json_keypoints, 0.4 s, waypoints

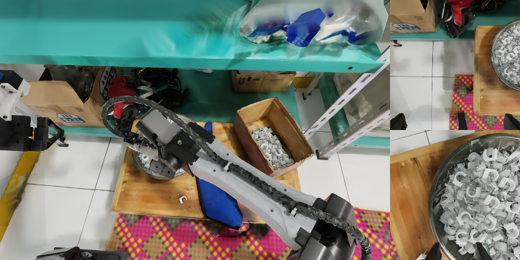R 285 102 132, 17 39 -90, 95 -29 5, 35. L 280 349 294, 46 -1 -89, -1 -100 1, 93. Camera 97 -21 686, 46 5 -89, 6 -100 -3
{"right": {"points": [265.6, 54.6, 240.1, 259.2, 109.9, 130.3, 311.7, 93.7, 132.8]}, "left": {"points": [225.1, 351.0, 401.0, 279.9, 292.6, 295.2, 280.6, 405.8, 293.7]}}

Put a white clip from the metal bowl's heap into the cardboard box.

{"right": {"points": [284.8, 60.8, 229.3, 275.2, 115.4, 119.3, 328.1, 100.2, 121.0]}, "left": {"points": [225.1, 351.0, 401.0, 279.9, 292.6, 295.3, 280.5, 405.8, 293.7]}}
